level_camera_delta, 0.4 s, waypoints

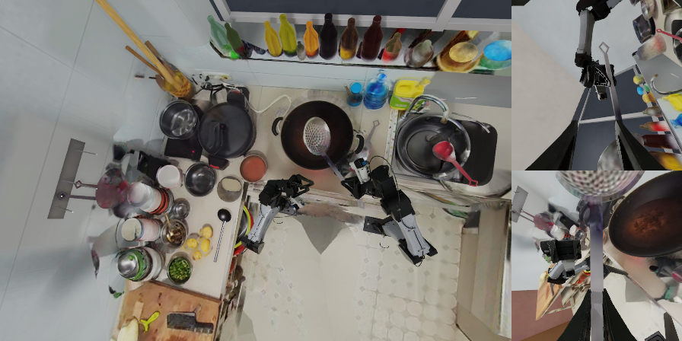R 60 1213 148, -80 52 29, 59 63 49, 15. L -83 1222 138, 95 -32 -6, 30 78 55, 51. Camera 1622, -25 95 17, 97 25 0

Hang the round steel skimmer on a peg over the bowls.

R429483469499467513485 L499506478518507501499
